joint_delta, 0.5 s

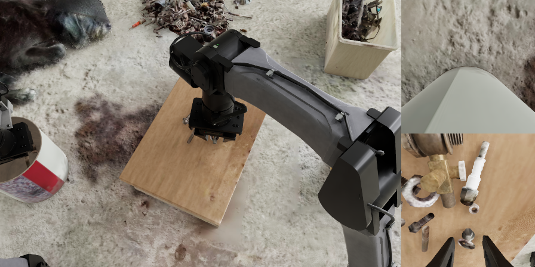R joints 43 122 114 -82 0 52, 300 -30 134, -1 0 -100, -16 -99 0, 36. L joints 20 88 55 -40 1 0, 296 421 70, 26 9 -96, 34 -94 0, 15. Camera 2 -3 723, 46 1 -89, 0 -100 -1

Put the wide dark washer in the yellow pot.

R500502501497500500488 L500500500500500500510
